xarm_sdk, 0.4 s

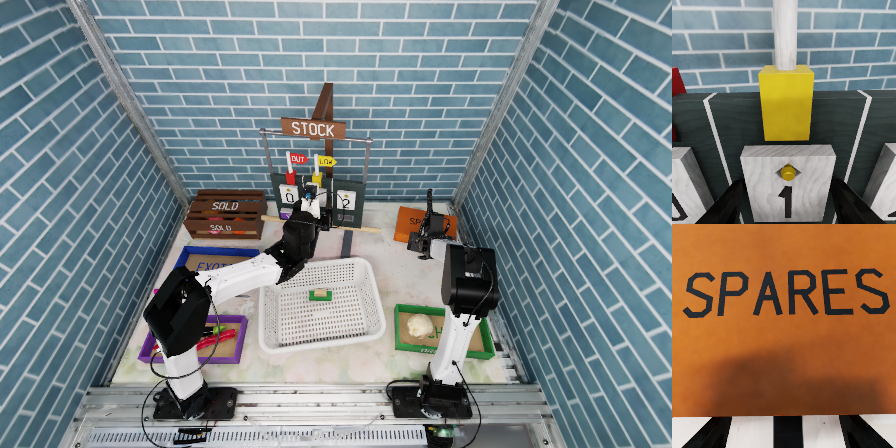R 502 -384 35, 61 -17 -77, -27 -96 0, 76. L 468 -3 298, 99 -15 -2, -15 -99 0, 64. Camera -126 -51 893, 64 -1 -76, -1 -100 1
right.set_servo_cartesian([502.3, -384.0, 35.1, 180.0, -39.4, -15.4])
right.set_gripper_position(696)
left.set_servo_cartesian([468.2, -3.5, 298.1, -179.7, -88.8, -9.2])
left.set_gripper_position(582)

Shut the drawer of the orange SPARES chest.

right.set_servo_cartesian([477.4, -376.1, 65.2, 179.9, -39.5, -16.0])
left.set_servo_cartesian([438.7, 0.1, 295.0, -165.4, -88.1, -23.5])
left.set_gripper_position(587)
